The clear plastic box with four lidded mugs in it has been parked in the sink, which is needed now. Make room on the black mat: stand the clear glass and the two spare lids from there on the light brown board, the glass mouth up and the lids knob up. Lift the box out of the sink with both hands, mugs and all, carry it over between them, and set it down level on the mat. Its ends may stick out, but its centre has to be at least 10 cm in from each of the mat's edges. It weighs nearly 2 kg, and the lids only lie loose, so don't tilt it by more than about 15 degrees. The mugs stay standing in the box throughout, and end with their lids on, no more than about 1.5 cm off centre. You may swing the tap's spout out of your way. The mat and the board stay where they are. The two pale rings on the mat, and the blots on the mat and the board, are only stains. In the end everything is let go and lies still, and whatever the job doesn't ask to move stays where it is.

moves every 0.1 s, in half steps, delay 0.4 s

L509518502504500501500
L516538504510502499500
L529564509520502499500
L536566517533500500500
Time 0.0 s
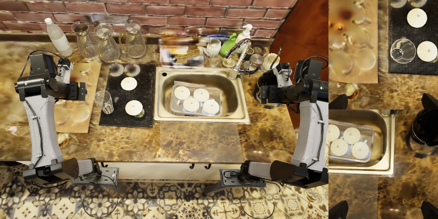C563 R607666352501588548600499500092 L410667354500587549600501498092

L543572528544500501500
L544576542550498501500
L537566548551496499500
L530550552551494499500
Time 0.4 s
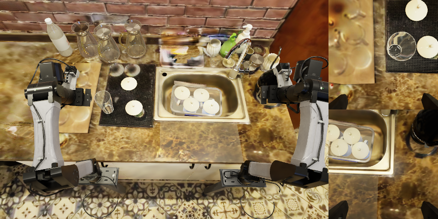C563 R607666352501588548600499500092 L415681352504587549600499495092

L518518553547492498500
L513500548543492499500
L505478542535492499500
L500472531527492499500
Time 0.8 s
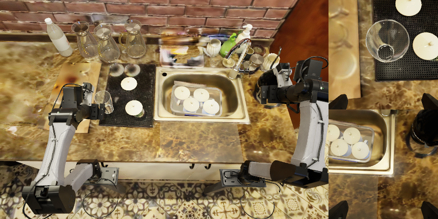C563 R607666352501588548600499500092 L423698352506581558600499491092

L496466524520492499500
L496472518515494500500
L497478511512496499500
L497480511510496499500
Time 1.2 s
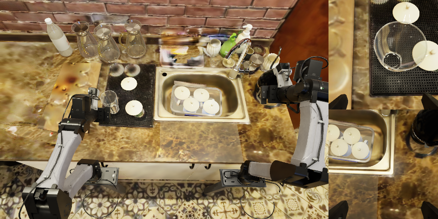C563 R607666352501588548600499500092 L425704355506573568600500491092

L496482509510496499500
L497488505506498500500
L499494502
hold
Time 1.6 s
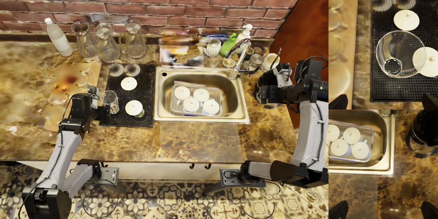C563 R607666352501588548600499500092 L425702357505570571600500493092

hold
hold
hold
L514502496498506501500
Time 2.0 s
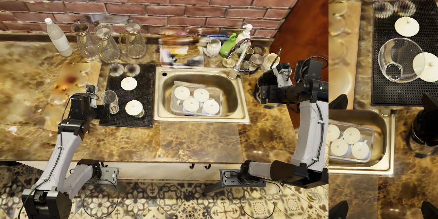C563 R607666352501588548600499500092 L425700358504568574600500494092

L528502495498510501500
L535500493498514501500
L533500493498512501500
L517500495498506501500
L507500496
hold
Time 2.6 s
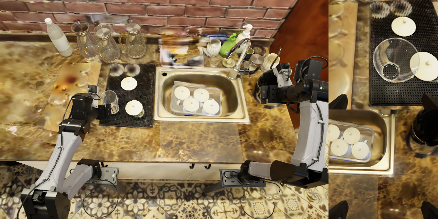C563 R607666352501588548600499500092 L429700358508567573599501489092

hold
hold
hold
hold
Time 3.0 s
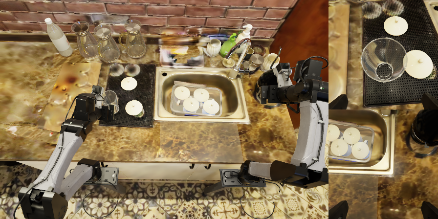C563 R607666352501588548600499500092 L431700358509568573599501487092

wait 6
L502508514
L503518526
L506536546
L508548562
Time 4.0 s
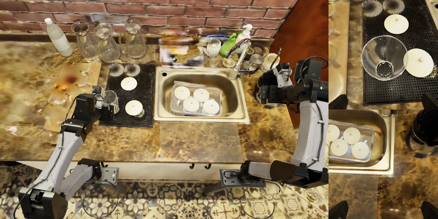C563 R607666352501588548600499500092 L431701357509568572599501487092

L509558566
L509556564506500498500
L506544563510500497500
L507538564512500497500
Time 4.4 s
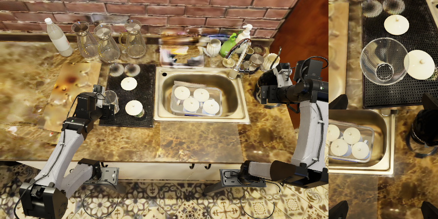C563 R607666352501588548600499500092 L432704361509569571599501487092

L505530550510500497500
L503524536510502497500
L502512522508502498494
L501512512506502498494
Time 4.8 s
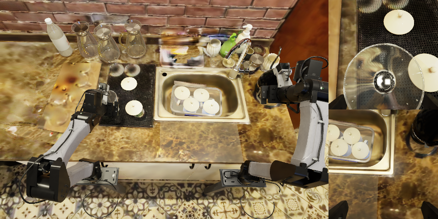C563 R607666352501588548600499500092 L433713369509571570599501486092

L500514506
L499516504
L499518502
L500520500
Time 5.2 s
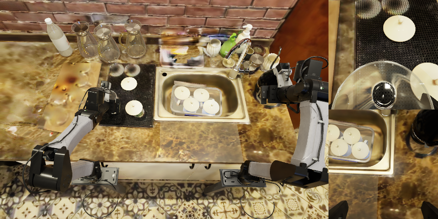C563 R607666352501588548600499500092 L434714374509569572599501486088

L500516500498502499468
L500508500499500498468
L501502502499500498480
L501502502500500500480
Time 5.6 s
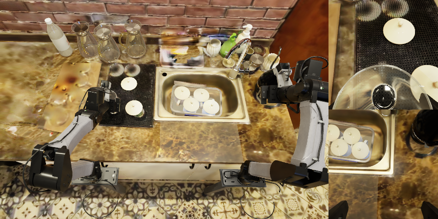C563 R607666352501588548600499500092 L434715374509568573599501486086

L501502502500500500480
L500480500
L499458498
L499442496
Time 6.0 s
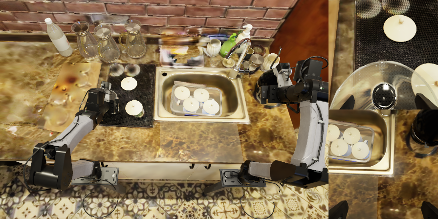C563 R607666352501588548600499500092 L433716374509568573599501486075

L499428496
L500430500
L501432504510500497490
L502440506512502499490
L504444507512502499490
L504442509514502498490
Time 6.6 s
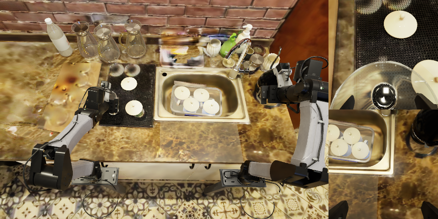C563 R607666352501588548600499500092 L433715373509572569599501487075

L505442511514502498490
L506446513514502498490
L505464511510502497490
L503488503
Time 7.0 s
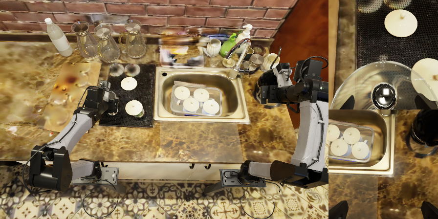C563 R607666352501588548600499500092 L433714372508573568599501487075

hold
L499504498
hold
hold
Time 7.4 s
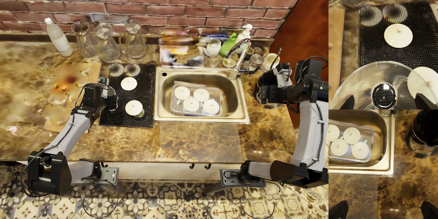C563 R607666352501588548600499500092 L433707374510568573599500487075

L479502497500492500490
L457502493500486500490
L422502487500476500490
L400504481498470501490
L375510473496462501490
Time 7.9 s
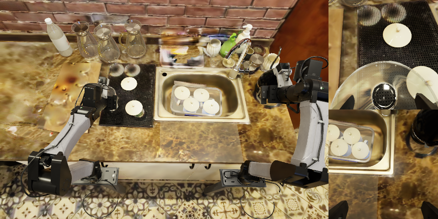C563 R607666352501588548600499500092 L433707374510568573599500486075

L359518467494456502490
L347522462494452500490
L341524461494452500490
L352524465493456498490
